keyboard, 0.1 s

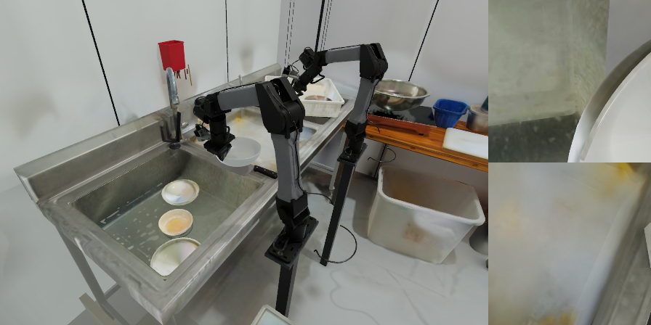R 238 449 1334, -60 77 19, 15 -12 98, 61. L -84 524 835, 1 97 25, 59 -21 78, 4. Camera 707, 0 55 84, 100 0 0

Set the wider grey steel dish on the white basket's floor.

R> a1 s4 k1 e2 L> d7 w9 x4
